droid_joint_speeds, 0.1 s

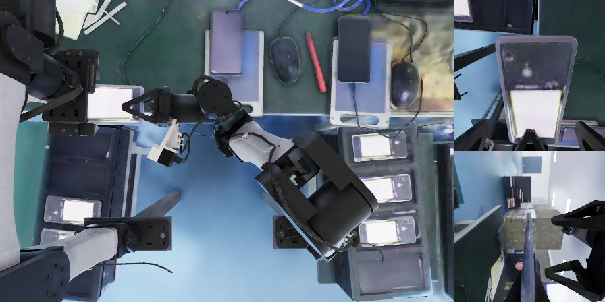R joints 41 118 51 66 -49 -92, 283 181 143, 2 100 -1, 1 1 100, 9. L joints 2 95 93 -88 1 -87, 287 237 184, -2 -1 -100, 100 -3 -2, 92. Camera 177 1 705, 3 -2 -100, -1 -100 2

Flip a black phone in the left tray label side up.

[0.00, 0.00, 0.00, 0.00, 0.00, 0.00, 1.00, 0.00, -0.02, -0.15, 0.13, 0.00, 0.00, 0.00]
